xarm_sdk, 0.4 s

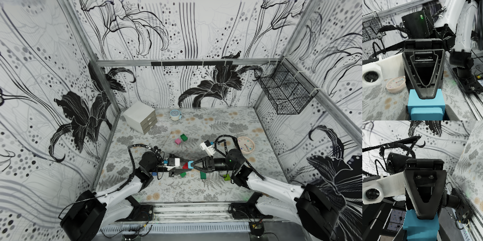R 152 -3 248, -1 100 -1, 24 -1 -97, 31. L 153 21 245, -2 -100 0, -97 2 -25, 31. Camera -119 54 906, 64 0 -77, -2 -100 -1
right.set_servo_cartesian([152.0, -3.2, 248.3, -90.7, -14.1, 0.6])
right.set_gripper_position(286)
left.set_servo_cartesian([152.9, 20.6, 244.5, -89.2, -75.7, 178.2])
left.set_gripper_position(286)

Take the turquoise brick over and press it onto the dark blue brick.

right.set_servo_cartesian([152.6, -3.3, 248.8, -90.7, -14.0, 0.4])
right.set_gripper_position(442)
left.set_servo_cartesian([153.9, 20.6, 245.7, -87.0, -75.7, 176.6])
left.set_gripper_position(0)
